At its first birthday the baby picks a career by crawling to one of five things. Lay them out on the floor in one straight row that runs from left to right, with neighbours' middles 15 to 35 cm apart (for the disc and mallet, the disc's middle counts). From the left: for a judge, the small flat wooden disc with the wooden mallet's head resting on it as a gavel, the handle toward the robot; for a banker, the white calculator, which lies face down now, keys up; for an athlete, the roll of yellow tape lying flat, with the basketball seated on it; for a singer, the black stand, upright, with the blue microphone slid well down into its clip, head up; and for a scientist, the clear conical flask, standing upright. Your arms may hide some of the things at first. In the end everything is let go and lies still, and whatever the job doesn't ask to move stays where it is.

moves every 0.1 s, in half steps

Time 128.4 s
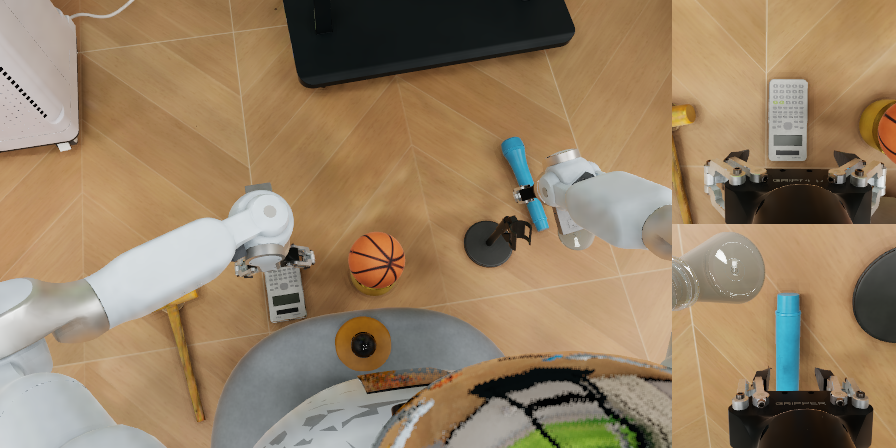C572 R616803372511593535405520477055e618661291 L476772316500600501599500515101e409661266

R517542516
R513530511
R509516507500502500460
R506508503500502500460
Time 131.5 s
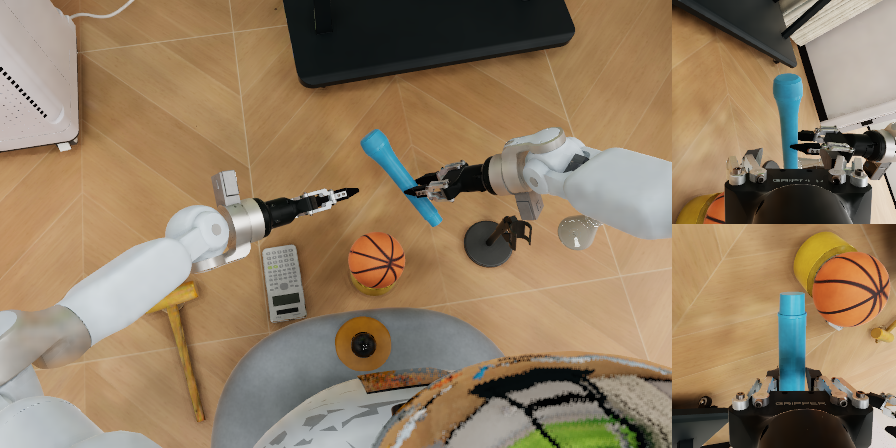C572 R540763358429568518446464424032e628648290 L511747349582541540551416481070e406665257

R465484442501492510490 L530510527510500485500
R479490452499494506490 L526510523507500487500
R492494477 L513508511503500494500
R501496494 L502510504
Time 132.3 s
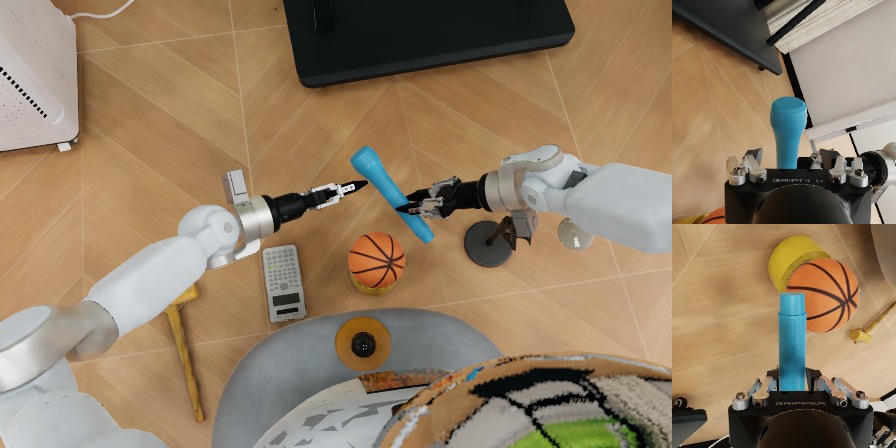C572 R535761348425565514452461421032e631648288 L516748353586531542543413477070e413671260

R502498504 L502504498
hold
hold
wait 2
L516508506
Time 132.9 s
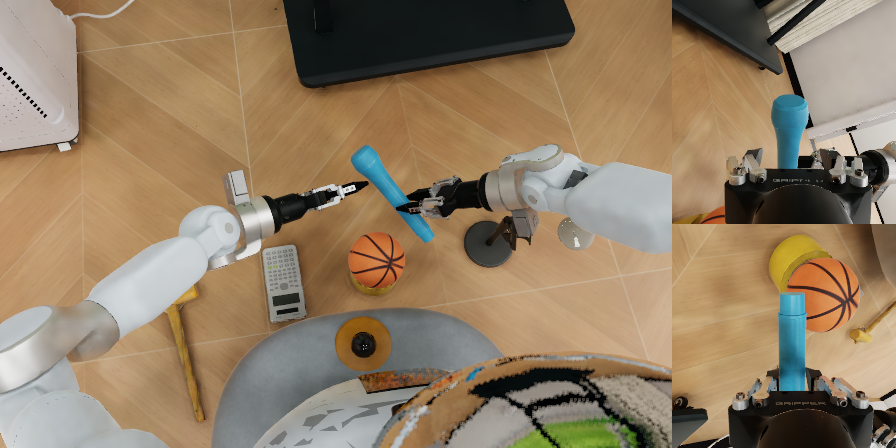C572 R535761348425565515452462421032e631648288 L517749353585531542543413477070e414671260

L533518511
L550520519
L552524523500498498500
L540518520
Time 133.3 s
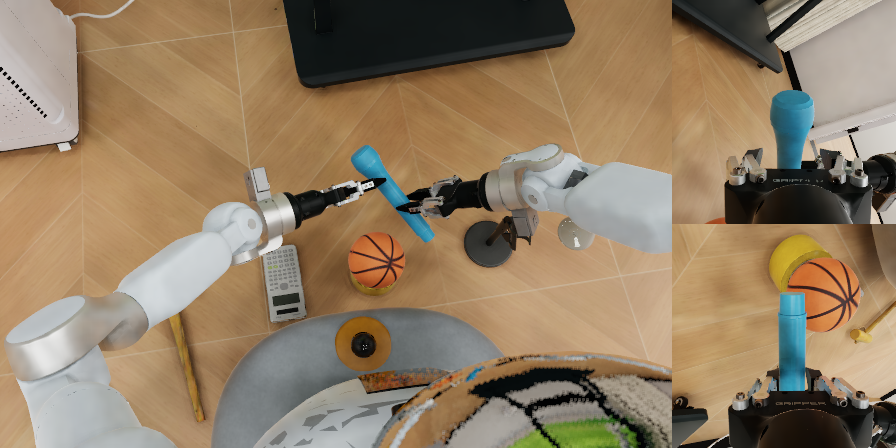C572 R535761349425565515452462421032e631648288 L526753357586530542542412477070e421675264

L527512517
L511508509500500502460
L505502507500500500460
L502500504500500500460
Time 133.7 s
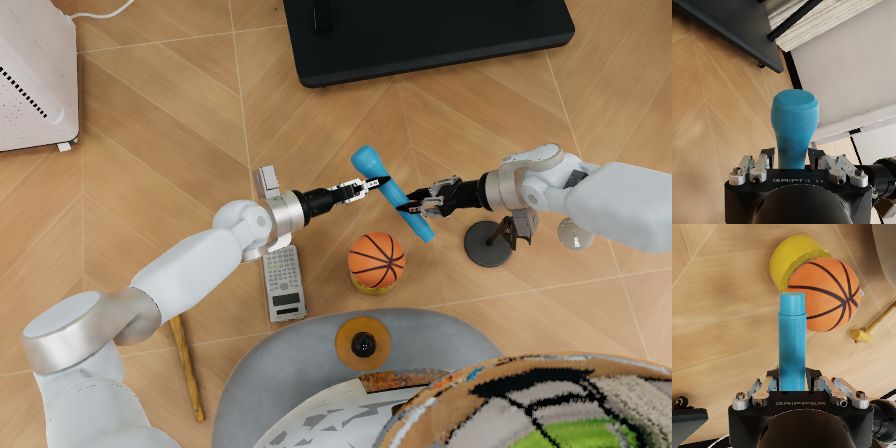C572 R535761349425565515452462421032e631648288 L529754358585531542543412478041e424676265

L502498502500500500460
L500500502500500500462
L500500502500500500462
R498500498500500500518 L500500500500500500462
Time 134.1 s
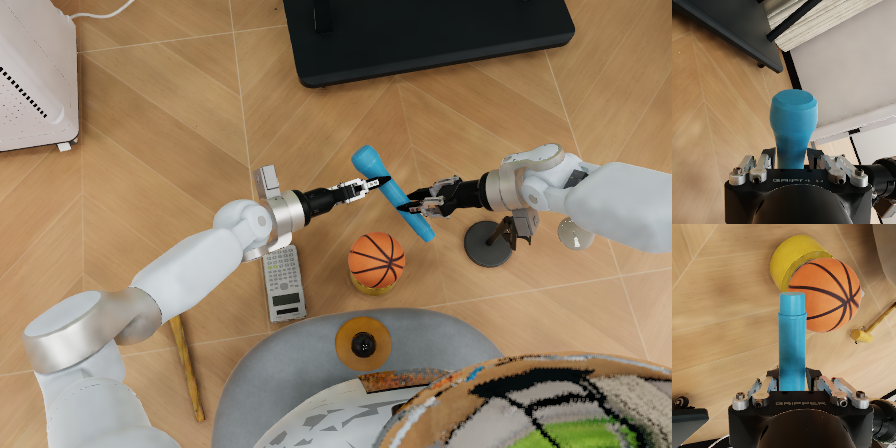C572 R536761349425565515451462421032e631648288 L529754358585530542542412477039e425676265

R498500498500500500518
R498500498500500500516
R502502500500500500505
hold
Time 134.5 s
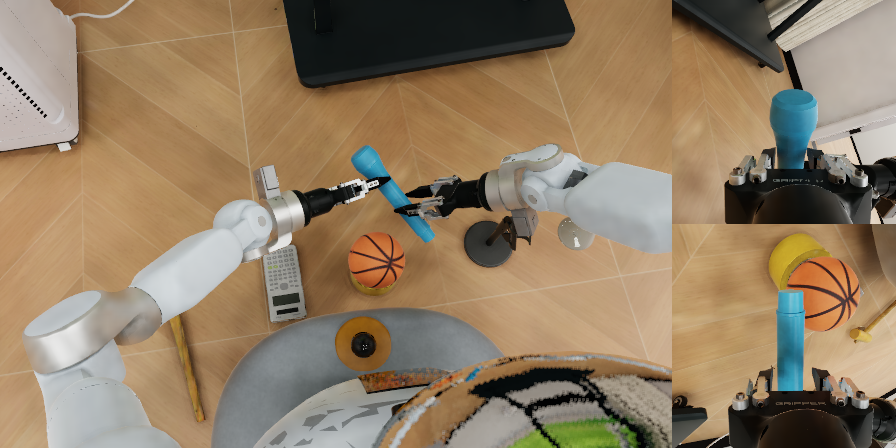C572 R535761349425564515452462421048e631648288 L529754358585531542543412478039e425676266

hold
hold
R500500500500500500518
R500500500500500500518
R500500500500500500513
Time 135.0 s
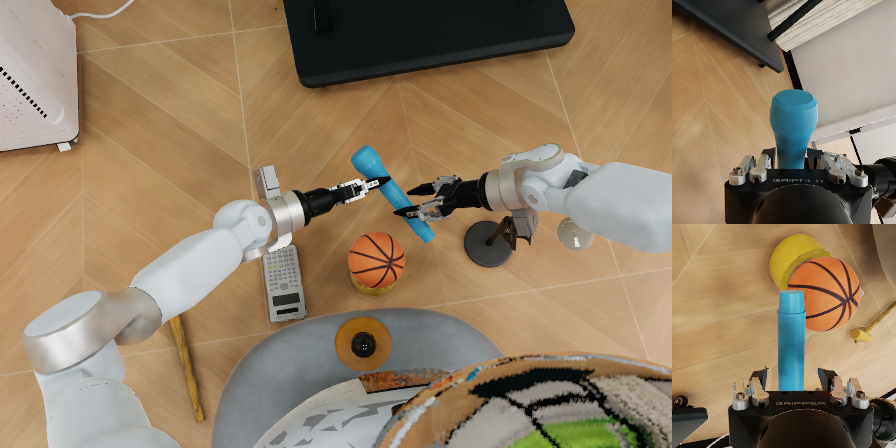C572 R535761349425564515452462421064e631648288 L529754358585531542543412478039e425676265

hold
hold
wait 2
R518486496
R537470492
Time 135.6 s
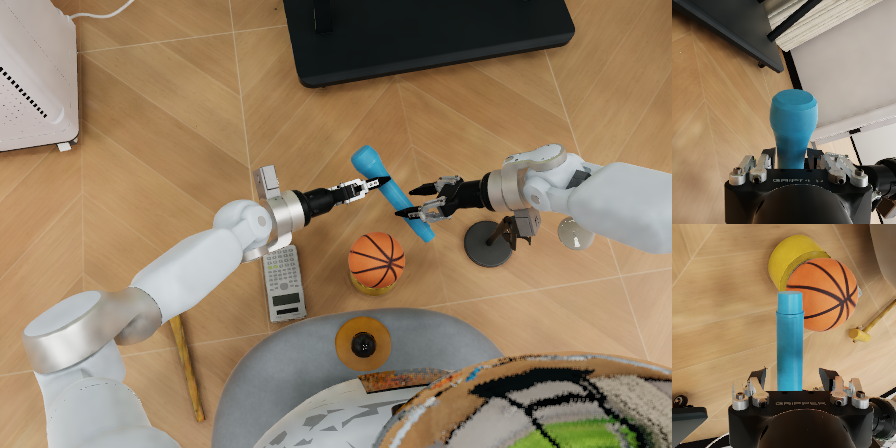C572 R537759348425564515452462421065e633646286 L529754358585531542543412478039e425676265

R559450492500506498500
R565440488498510498500
R565438490496522498506
R563442494494532497506
